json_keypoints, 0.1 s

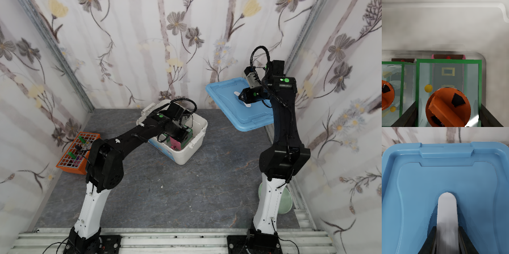R 548 -307 290, 63 33 -71, 40 -92 -7, 26. L 467 -13 103, 39 -28 -88, -61 -79 -1, 66. Camera -57 -60 803, 63 -1 -77, 0 -100 1
{"right": {"points": [472.4, -346.1, 374.8, 538.5, -285.9, 291.5, 556.7, -328.0, 288.2]}, "left": {"points": [419.9, 21.6, 207.6, 440.6, -46.4, 101.9, 492.8, 21.3, 103.1]}}

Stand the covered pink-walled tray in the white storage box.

{"right": {"points": [472.4, -345.9, 375.0, 543.5, -297.7, 290.7, 551.5, -316.1, 289.3]}, "left": {"points": [418.7, 21.7, 182.1, 440.7, -37.9, 74.6, 483.1, 16.9, 75.2]}}
